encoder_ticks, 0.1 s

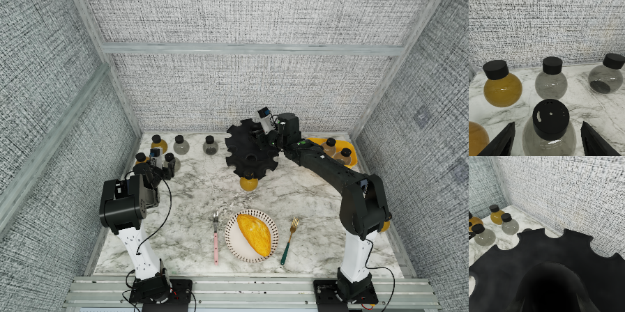R joints 25 113 94 -4 -16 -5, 518 -16 252, 69 61 -39, 66 -75 -1, 38. L joints 16 114 45 55 24 5, 490 366 102, 96 -17 -23, -17 -99 2, 67. Camera -126 66 888, 63 0 -77, 0 -100 0
2327,3331,3118,1998,1872,1986,38,2228,3344,2554,2674,2326,2106,67

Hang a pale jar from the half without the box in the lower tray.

2327,3331,3118,1998,1872,1986,32,2218,3370,2577,2709,2310,2100,68
